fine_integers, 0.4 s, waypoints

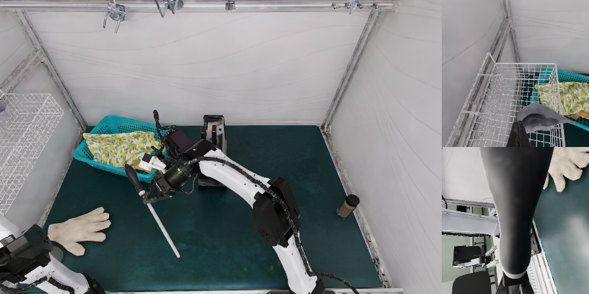R 233 155 224, -48 77 -41, 43 -20 -88, 10. L 340 499 477, 87 20 -45, 14 -98 -16, 0. Camera -127 -46 878, 65 -1 -76, -2 -100 1
23321,15460,22425,-18377,-7967,1944,980,33976,49850,47730,-25058,-528,-15112,0

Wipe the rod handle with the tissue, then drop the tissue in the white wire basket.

23322,15459,22417,-18372,-7980,1926,0,34166,51533,47535,-24927,-1046,-15161,0
